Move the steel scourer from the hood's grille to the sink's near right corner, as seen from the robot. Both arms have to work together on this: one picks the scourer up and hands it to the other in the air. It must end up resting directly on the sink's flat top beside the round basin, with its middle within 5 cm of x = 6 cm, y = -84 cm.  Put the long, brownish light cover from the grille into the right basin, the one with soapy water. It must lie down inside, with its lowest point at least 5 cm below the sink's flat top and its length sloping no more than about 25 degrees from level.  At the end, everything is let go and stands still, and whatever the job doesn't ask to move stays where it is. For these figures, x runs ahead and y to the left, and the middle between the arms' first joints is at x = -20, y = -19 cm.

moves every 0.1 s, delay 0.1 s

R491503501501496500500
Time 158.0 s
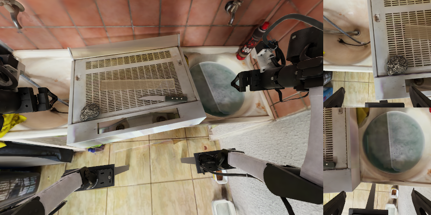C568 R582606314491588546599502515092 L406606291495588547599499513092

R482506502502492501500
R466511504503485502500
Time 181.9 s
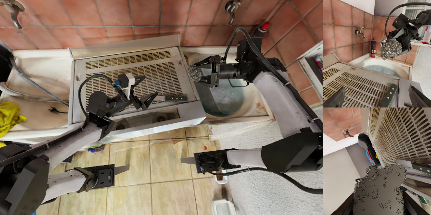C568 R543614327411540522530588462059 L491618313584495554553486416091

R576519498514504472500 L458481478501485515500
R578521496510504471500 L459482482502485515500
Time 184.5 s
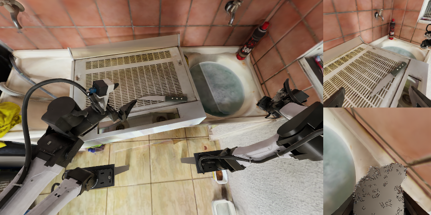C568 R659676321535580549579502439058 L473612302569519570572497430091

R491521486496502505500
R492517487496502504500
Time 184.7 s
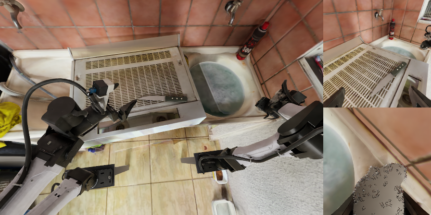C568 R659678321535580548579502439058 L473612302569519570572497430091

R492516488496501504500
R492516488497501504500
R493516488497502504500
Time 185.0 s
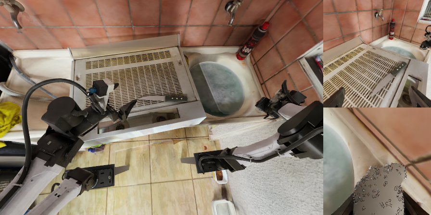C568 R659678320535581548579502439058 L473612302569519570572497430091

R494513490497501503500
R496508494
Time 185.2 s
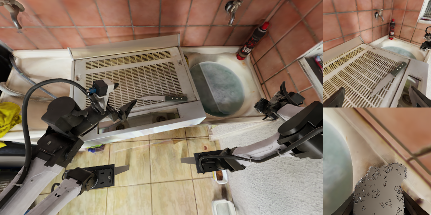C568 R658681319533582546579503439058 L473612302569519570572497430091

R498503497
R499502497
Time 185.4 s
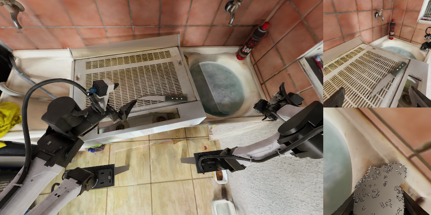C568 R657681318533582546579503439058 L473612302569519570572497430091

R499502498
hold
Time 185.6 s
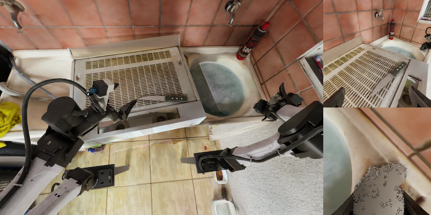C568 R657681318533583546579503439058 L473612302569519570572497430091

hold
R500500499500501500523
R500500500500501500523
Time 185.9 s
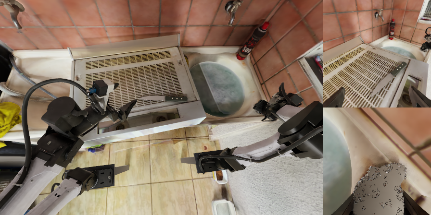C568 R657682318533583545579503438068 L473612302569519570572497430091

R501499501500500500512
R501498502
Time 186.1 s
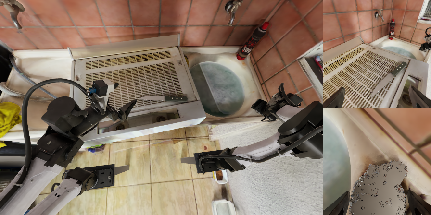C568 R657682317533583545579502438080 L473612302569519570572497430091

R501498502
R501498502
R500489501
R499481499
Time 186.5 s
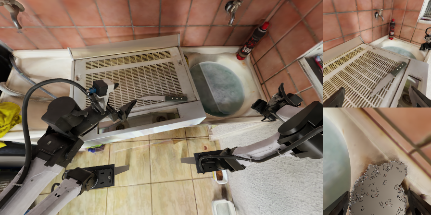C568 R656682317532584544579502438080 L473612302569519570572497430091

R498465499
R499449500504500497500
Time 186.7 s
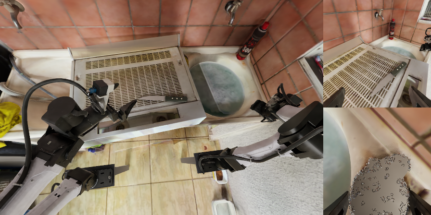C568 R654682315529586541579503438080 L473612302569519570572497430091

R495437500505500495500
R490432500506500494500
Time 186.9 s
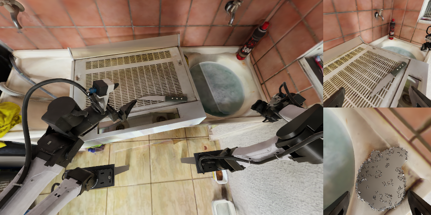C568 R652675313529587541579503438080 L473612302569519570572497430091

R486436499506500494500
R486442500506501495500
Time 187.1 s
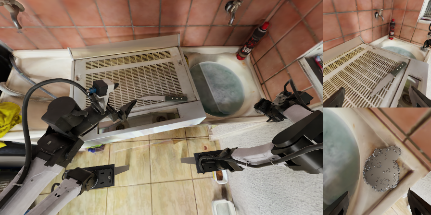C568 R649667311530586542578503438080 L473612303569519570572497430091

R489454503505500496500
R492462505504500496500
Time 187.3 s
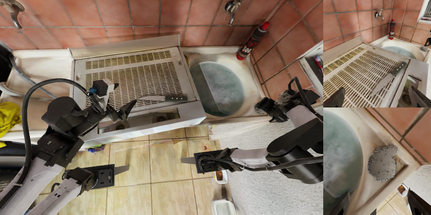C568 R647661310530585542578503438080 L473612303569519570572497430091

R496472507504500496500
R499478508504500496500
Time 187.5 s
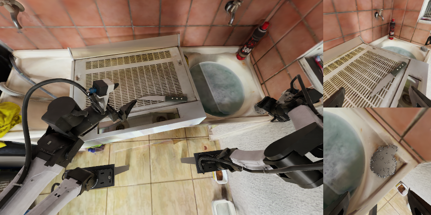C568 R646659309531585542578503438080 L473612303569519570572497430091

R501481508504500496500
R501482507504500497500
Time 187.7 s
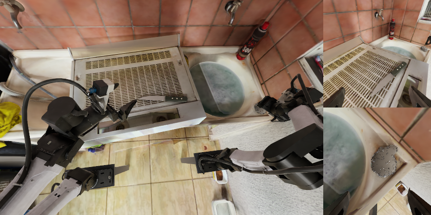C568 R646658309531585542578503437080 L473612303569519570572497430091

R500482508504499497500
R500482508504499497500
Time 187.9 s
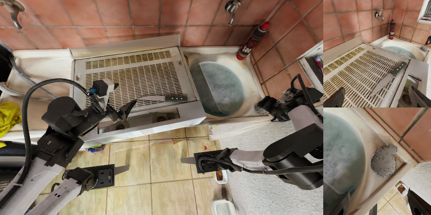C568 R646658310531585543578503437080 L473612303569519570572497430091

R500484507503499497500
R500490504
